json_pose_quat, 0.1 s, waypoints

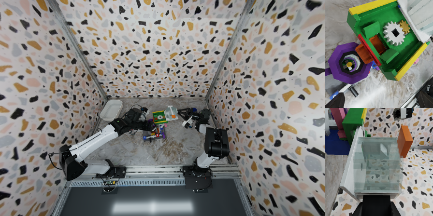R 353 -192 253, 31 95 3, -1 -3 100, 32. L 256 28 234, 40 -59 -70, -40 -80 45, 93. Camera -138 -48 898, 64 -2 -77, -1 -100 1
{"right": {"position": [0.353, -0.192, 0.253], "rotation": [0.113, 0.108, 0.687, 0.710], "gripper": 0.032}, "left": {"position": [0.256, 0.028, 0.234], "rotation": [0.284, 0.912, -0.139, 0.261], "gripper": 0.093}}

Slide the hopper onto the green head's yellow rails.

{"right": {"position": [0.349, -0.182, 0.253], "rotation": [0.114, 0.113, 0.684, 0.711], "gripper": 0.000}, "left": {"position": [0.256, 0.029, 0.234], "rotation": [0.285, 0.911, -0.140, 0.264], "gripper": 0.094}}
